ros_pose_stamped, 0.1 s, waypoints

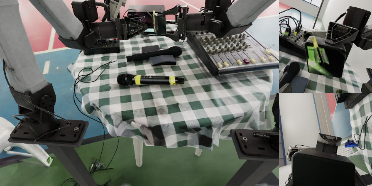R 344 -3 187, 17 98 -10, -18 -7 -98, 61. L 324 63 183, 26 -96 -3, -89 -25 38, 91. Camera -252 0 412, 72 11 -68, 10 -99 -5
right_pose: {position: {x: 0.3445, y: -0.0029, z: 0.1872}, orientation: {x: -0.731, y: 0.123, z: -0.003, w: 0.671}}
right_gripper: {position: 0.0615}
left_pose: {position: {x: 0.3244, y: 0.0627, z: 0.1829}, orientation: {x: 0.644, y: -0.316, z: 0.461, w: 0.523}}
left_gripper: {position: 0.0909}

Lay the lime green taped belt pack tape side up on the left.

right_pose: {position: {x: 0.3418, y: -0.0023, z: 0.1918}, orientation: {x: -0.726, y: 0.125, z: 0.008, w: 0.676}}
right_gripper: {position: 0.0353}
left_pose: {position: {x: 0.3287, y: 0.0560, z: 0.1943}, orientation: {x: 0.633, y: -0.319, z: 0.473, w: 0.524}}
left_gripper: {position: 0.0920}
